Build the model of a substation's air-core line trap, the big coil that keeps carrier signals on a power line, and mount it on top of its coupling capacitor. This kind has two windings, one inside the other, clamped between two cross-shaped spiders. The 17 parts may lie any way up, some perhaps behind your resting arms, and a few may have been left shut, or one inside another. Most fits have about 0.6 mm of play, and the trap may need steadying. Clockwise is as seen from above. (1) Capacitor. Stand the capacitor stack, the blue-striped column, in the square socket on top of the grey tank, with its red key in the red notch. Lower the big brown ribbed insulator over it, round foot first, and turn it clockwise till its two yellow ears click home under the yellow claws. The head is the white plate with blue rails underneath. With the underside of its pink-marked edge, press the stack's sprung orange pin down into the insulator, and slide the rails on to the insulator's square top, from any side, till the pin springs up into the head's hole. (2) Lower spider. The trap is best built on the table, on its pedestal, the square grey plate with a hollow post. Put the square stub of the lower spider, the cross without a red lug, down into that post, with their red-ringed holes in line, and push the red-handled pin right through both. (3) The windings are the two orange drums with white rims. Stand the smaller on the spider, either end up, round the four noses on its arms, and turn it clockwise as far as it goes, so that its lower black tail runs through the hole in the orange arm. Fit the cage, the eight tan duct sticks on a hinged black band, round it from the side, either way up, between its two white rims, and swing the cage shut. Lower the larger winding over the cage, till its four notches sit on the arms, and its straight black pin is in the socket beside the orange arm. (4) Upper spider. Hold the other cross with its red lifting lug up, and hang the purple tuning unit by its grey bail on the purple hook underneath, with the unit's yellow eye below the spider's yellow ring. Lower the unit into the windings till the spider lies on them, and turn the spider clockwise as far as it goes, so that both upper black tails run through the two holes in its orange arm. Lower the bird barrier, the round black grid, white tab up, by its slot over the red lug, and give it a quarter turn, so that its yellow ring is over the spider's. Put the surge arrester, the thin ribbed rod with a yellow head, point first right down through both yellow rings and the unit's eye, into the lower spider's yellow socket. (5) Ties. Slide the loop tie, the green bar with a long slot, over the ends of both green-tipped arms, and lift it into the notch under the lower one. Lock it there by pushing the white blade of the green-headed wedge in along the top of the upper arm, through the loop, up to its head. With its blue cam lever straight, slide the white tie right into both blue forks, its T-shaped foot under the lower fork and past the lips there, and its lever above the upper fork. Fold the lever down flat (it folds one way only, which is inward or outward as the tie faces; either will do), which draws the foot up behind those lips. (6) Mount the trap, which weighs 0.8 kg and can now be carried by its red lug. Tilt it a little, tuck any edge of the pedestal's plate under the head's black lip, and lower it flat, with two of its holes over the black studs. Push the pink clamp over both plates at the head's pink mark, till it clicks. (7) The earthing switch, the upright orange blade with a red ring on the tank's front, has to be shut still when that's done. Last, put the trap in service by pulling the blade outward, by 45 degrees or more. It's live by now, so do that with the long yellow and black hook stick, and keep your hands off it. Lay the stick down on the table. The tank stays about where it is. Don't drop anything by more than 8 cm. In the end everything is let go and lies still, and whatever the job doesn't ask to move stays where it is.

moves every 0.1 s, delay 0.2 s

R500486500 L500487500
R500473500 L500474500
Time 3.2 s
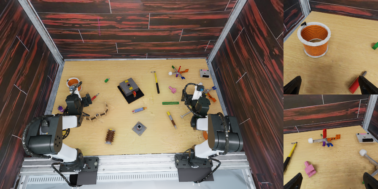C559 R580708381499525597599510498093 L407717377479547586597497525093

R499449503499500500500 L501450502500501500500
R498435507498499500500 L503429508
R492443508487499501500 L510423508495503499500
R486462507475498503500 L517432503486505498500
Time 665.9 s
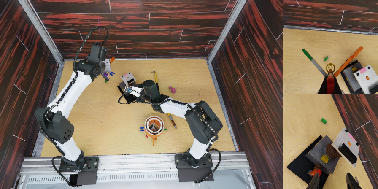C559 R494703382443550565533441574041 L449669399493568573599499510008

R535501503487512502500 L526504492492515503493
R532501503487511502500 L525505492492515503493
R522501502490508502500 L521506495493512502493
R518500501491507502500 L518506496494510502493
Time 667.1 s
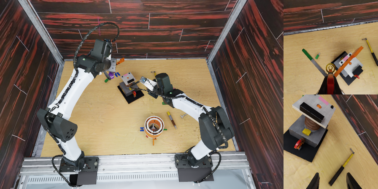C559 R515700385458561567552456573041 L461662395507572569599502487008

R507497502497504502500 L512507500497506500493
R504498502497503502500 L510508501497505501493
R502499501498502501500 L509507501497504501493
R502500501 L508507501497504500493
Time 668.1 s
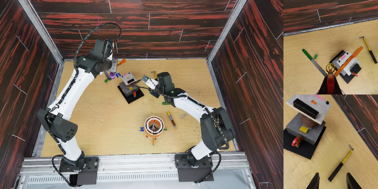C559 R518699385460563567555458573041 L463662394510573568599502483008

R501499502 L507507502497503500493
L507507502497503500493
L505505501
L503503499
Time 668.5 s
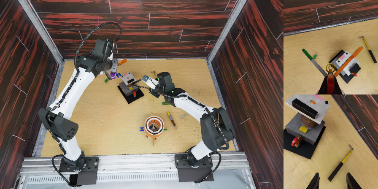C559 R518699385460563567555458572041 L464662394511573567598502482008

L502500499
hold
hold
R500502500
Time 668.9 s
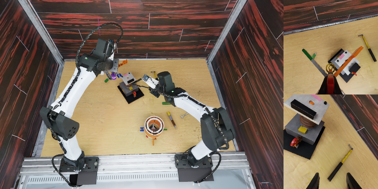C559 R518699386460563567556459572041 L465664394511575566598502481008

R499502500
hold
hold
hold
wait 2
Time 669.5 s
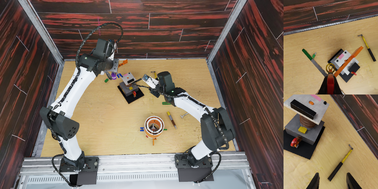C559 R518699386460563567556459572041 L465663394512574566598502480008

hold
R514498499497505501500 L508498496500505500493
R529495499493510501500 L516496491500509500493
R532493498493511501500 L518495490500510500493
R537487495493513502500 L521494487500512500493
R538486490493513503500 L521493486501514500493
R533489490493512502500 L516493488501512500493
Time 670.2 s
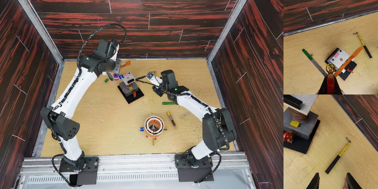C559 R525698387466567566562463569041 L469663392517575564596502473008

R536490488492513502500 L518492486501513500493
R536491485491514502500 L519491484501514500493
R533493486492512502500 L516490485501512499493
R535492483492513502500 L518489483501513499493
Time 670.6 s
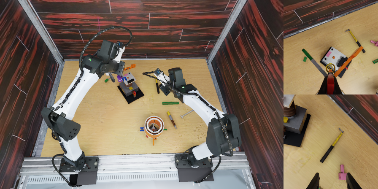C559 R536694385472570566572469562041 L476663389524575561592502461008

R536491480491514502500 L518489482501514499493
R530494481492512502500 L515488484502512499493
R532492478492514502500 L517488482502513499493
R534493475491515502500 L518488480502514499493
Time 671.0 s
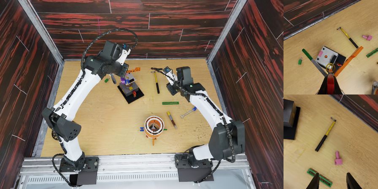C559 R547691382480574564581475554041 L482662385531576557586503449008

R529495478491513502500 L514488482502512498493
R531493475491514502500 L516487480502514498493
R531494471491515502500 L516487478502515498493
R526496473492512502500 L513486480502513498493
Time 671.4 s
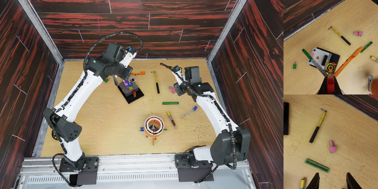C559 R557688377487578562588481543041 L488662381538576553579503439008

R527494470492514502500 L515485478502514498493
R528494467491515502500 L516484476502515497493
R524497471491513502500 L513485479502513497493
R524496467491513502500 L514487477501514497493
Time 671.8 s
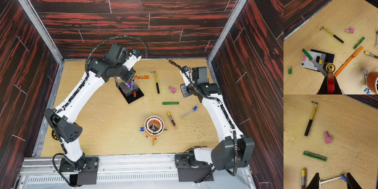C559 R565685371493581558594486531041 L493662377544576547570503429008

R523497463490514503500 L514487475501515498493
R520499466491512502500 L512486478502513498493
R518499461490513504500 L514488476502514498493
R516500457489513505500 L515490474501515498493
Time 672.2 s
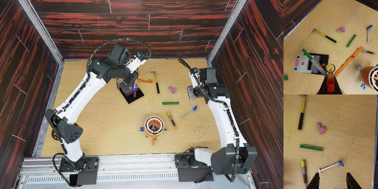C559 R573683363499585553598490518041 L498661372550576541560503420008

R513501462489511505500 L512491477501513498493
R509501462490509505500 L513490474501515497493
R505503463489508506500 L515491472501516497493
R503505465490507506500 L517491468501519497493
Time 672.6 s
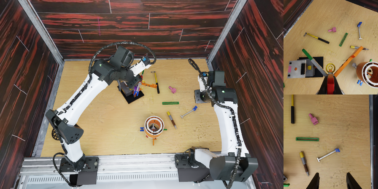C559 R580680354503588548600494505041 L503660366555576535550504413008

R500504468491506506500 L518491465501520498493
R497504478493503505500 L517491464501521497493
R496504485494501504500 L516492464501520497493
R496504490496500503500 L515495464500521497493
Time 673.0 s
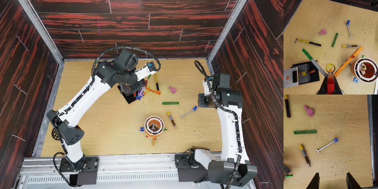C559 R582680346504591542600497497041 L509660359560576526534505406008

R497505492496499502500 L514496463500521497493
R497505493497499502500 L513497462499521496493
R497505494497499502500 L513498461499521496493
R497505494497499502500 L512501460499521496493
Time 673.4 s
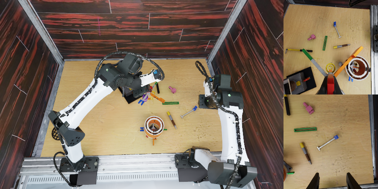C559 R582680344503592540600498496041 L514659350565575515516506401008

R497505494497499502500 L510504459498521496493
R497504494497499502500 L509506458498521496493
R497505494497499502500 L508503458498521495493
R497504495497499502500 L507504458499522494493
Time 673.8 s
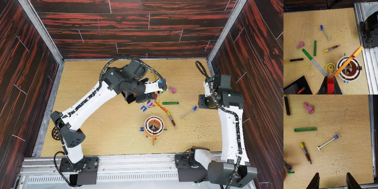C559 R582680344503592540600498495041 L520662340567574502497505400008

R497504495 L506506458498522494493
R498504496 L503501468498516494493
R498504496 L500505474498512495493
R498504496 L498507479497509496493
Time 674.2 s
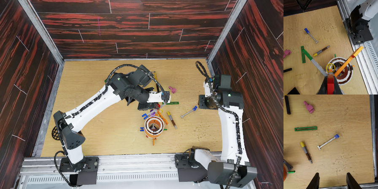C559 R582680344503592539600499496041 L523668330566574488478504403008

R498504496 L496511480497508498493
R498504496 L497504483497506497493
R498504496 L498502487498505496493
R498504496 L497501489498503496493
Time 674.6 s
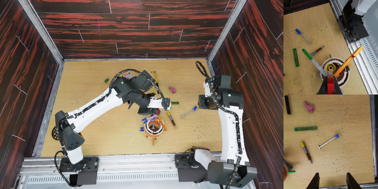C559 R582680344502592539600499495041 L523673326564575482471502404008

R498504496 L497501489498503496493
R498503497 L496499489497503496493
R498503497 L497497490498502495493
R499503498 L497497490498502495493
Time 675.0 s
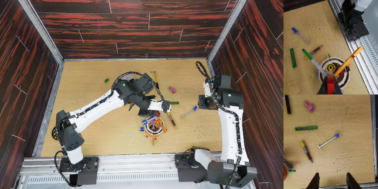C559 R582680343502592539600500495041 L524677326563575481469502405008

R499502499 L496498490497502495493
R499502499 L497497490497502496493
R499502499 L496495490497502496493
R499502499 L496492490497502496493
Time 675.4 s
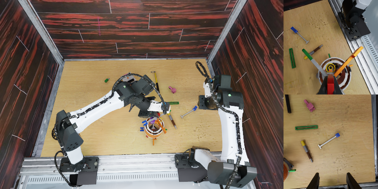C559 R581680343502592538600500496041 L524680326563575481469502405008

R499502499 L496492489497502496493
R499502499 L495491489497502496493
R500502499 L495492489497502496493
R500502500 L495491489497502496493
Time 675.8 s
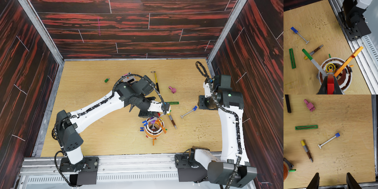C559 R581681343501593538600500496041 L524680326564575482469503405008

R500502500 L495491489497502497493
L495491489497502497493
L495491489497502497493
L495491489497502497493
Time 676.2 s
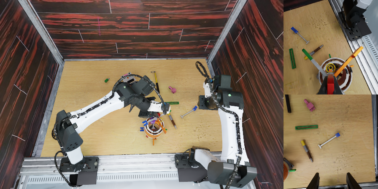C559 R581681343501593538600500496041 L524680326564575482469503405008

L495491489497502497493
L495491489497502497493
L496492490497502497493
L497495492497502498493
L499499496
L499502498
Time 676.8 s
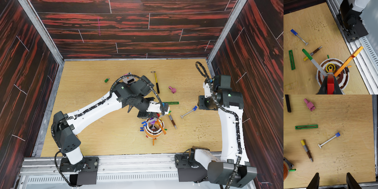C559 R581681343501593538600500496041 L523678324566573480468503405008

L499503498
L499503499
L499503499
L499503499
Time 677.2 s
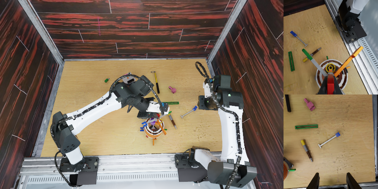C559 R581681343501593537600500496041 L523677324566572479468503405008

L499503499
L499503499
L499503499
L499503499
L499503500
L499504500
L499503500
L499503500
L498506500
L498508500
L498508500500500502493
L499505501
L500502502
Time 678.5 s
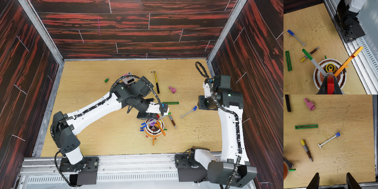C559 R581681343501593537600500496041 L523679323565573478467500406008

L500502502
L501501502
L501500503
L501500503
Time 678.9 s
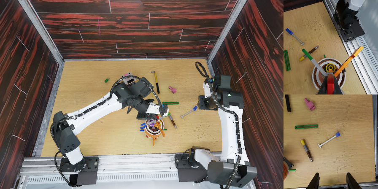C559 R581681343501593537600500496041 L522680322564573477467500406008

L501500503
L501500503
L501500503
L501500503
L501500503
L501500502
L500500502
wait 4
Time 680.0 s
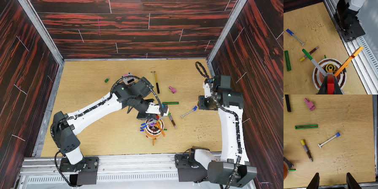C559 R581681343501593537600500496041 L522680323565573478467501406008

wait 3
L500501502
L500503502
L500504501
L500505501
L500505501
L501504501
L501504501
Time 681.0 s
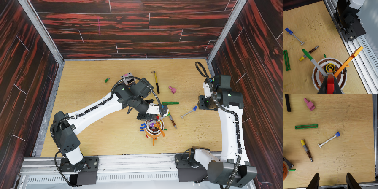C559 R581681343501593537600500496041 L522682323564573478467500406008

L501503501
L501508501
L500512501
L501515502
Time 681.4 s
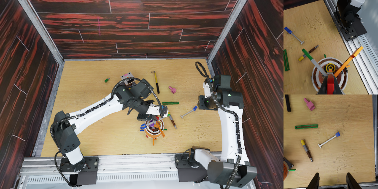C559 R581681343501593537600500496041 L523684323564573478467500406008

L501514502
L503508502
L503507502
L503506503
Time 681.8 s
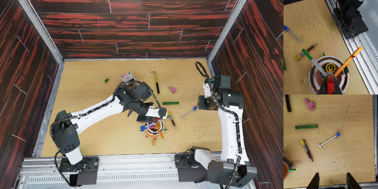C559 R581681343501593537600500496041 L522689322564574477467499406008

L502507502
L501507502
L501507502
L501505501
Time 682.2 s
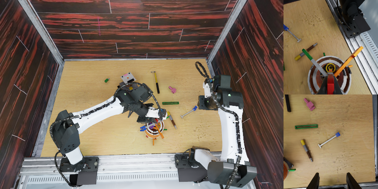C559 R581681343501593537600500496041 L522692323564573478467500406008

L501505501
L501505501
L501503501
L501502501
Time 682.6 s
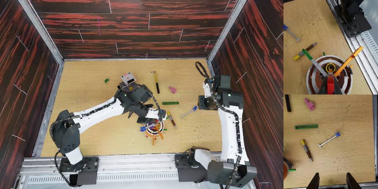C559 R581681343501593537600500496041 L522694323564573478467500406008

hold
hold
hold
hold
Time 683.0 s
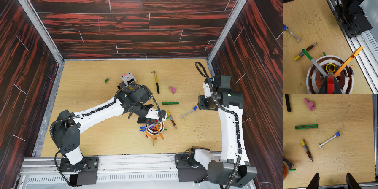C559 R581681343501593537600500496041 L523694323565573478467501406008

L500502501
L500503502501499500493
L500504501
L500505501
L501503501
L501502501
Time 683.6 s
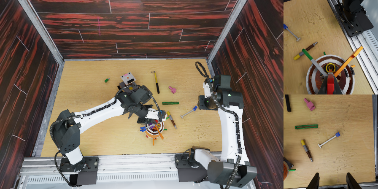C559 R581681343501593537600500496041 L522696323565573479467501406008

L501502501
L501503500
L501502500
L501501500
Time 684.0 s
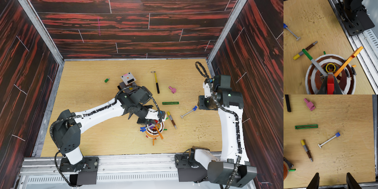C559 R581681343501593537600500496041 L522697323565573479467502406008

L500501500
L500502500
hold
hold
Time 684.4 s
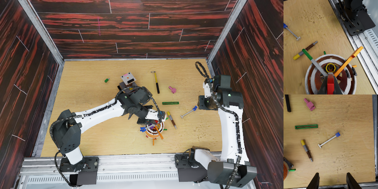C559 R581681343501593537600500496041 L523697323565573479467502406008

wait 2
L500501500499501500493
L499501501499503500493
L499501500499506500493
L500501498499509501493
L500501498498511501493
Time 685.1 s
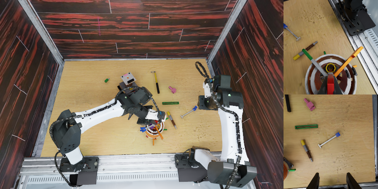C559 R581681343501593537600500496041 L523697323565573479466503406008

L501501498497512501493
L500503497496513501493
L499504496496514502493
L499504495495515502493
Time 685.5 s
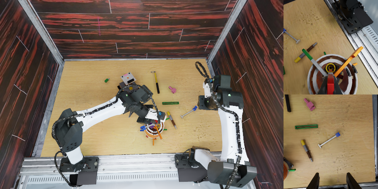C559 R581681343501593537600500496041 L523697324563573476459506409008

L498504495495516502493
L498504493495515501493
L497504492494515501493
L497504492494514501493
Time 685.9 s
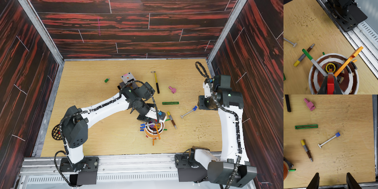C559 R581681343501593537600500496041 L523697324559574469448506415008

L497504493493513502493
L497504492493512502493
L497504492493510502493
L496504492493509502493
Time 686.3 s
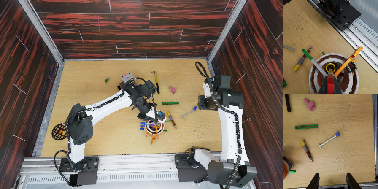C559 R581681343501593537600500496041 L523696324555575463438507422008

L496504492493507502493
L496505492492506503493
L495505492492506503493
L495505492491506504493
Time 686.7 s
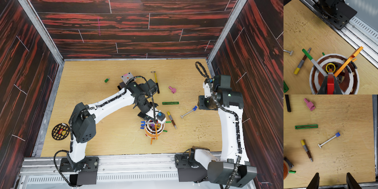C559 R581681343501593537600500496041 L523696324553575460433508426008

L495505492491506504493
L494505492491505504493
L494505492491505504493
L493505492491505504493
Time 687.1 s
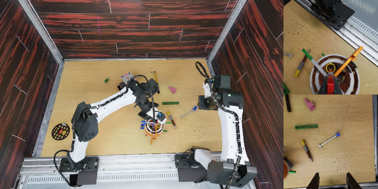C559 R581681343501593537600500496041 L523696324551575458429509430008

L494505492491505504493
L493505492491505504493
L493505492491505505493
L493505492491504505493
